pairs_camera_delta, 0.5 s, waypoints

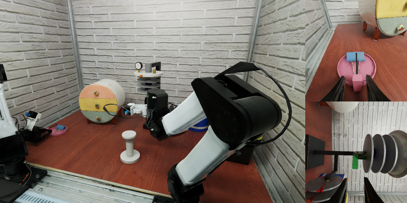R 0 4 708, -5 -33 94, -4 -94 -33, 28. L -561 155 870, 38 -6 92, 92 14 -37, 37. Camera 462, 0 -95 -32

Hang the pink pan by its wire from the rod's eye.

R: position x=+0 y=+0 z=+1 rotation rx=-0.1 ry=+0.1 rz=-0.1 grip=+1 | L: position x=+2 y=+5 z=+2 rotation rx=-0.8 ry=-1.5 rz=-0.3 grip=+1
